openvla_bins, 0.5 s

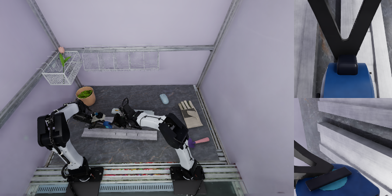R -235 176 842, -82 33 47, 57 56 59, 0. L -291 184 854, 78 42 46, -4 78 -63, 28. Camera 877, 0 -63 -77

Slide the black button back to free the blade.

141 129 124 127 128 128 0 128 128 128 128 128 128 0
